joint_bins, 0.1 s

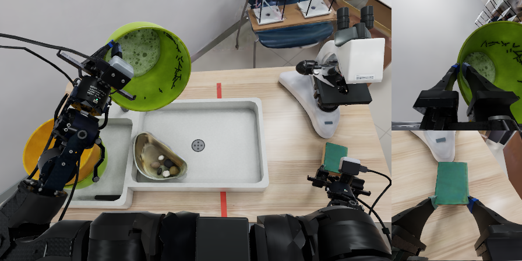R joints -24 32 2 76 41 -6 6, 240 -344 47, 75 -22 -62, -28 -96 1, 55. L joints -16 -75 0 119 -25 0 19, 383 225 478, 97 -23 5, -9 -57 -82, 4. Camera -4 10 864, 43 9 -90, 2 -100 -9

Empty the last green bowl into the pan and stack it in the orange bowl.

131 127 127 122 127 130 131 34 140 129 106 129 116 123 136 0
